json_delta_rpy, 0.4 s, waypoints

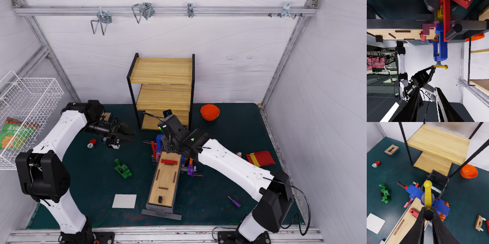R 326 -27 245, 68 23 -69, 37 -93 5, 14. L 319 131 258, -6 -92 -39, 99 -9 5, 31. Camera -139 -67 873, 66 0 -75, -1 -100 0

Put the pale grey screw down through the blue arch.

{"right": {"position": {"x": 1.0, "y": -1.8, "z": 0.9}, "rotation": {"roll": -0.2, "pitch": 0.1, "yaw": -0.5}, "grip": 0.49}, "left": {"position": {"x": -0.2, "y": 0.0, "z": 0.0}}}
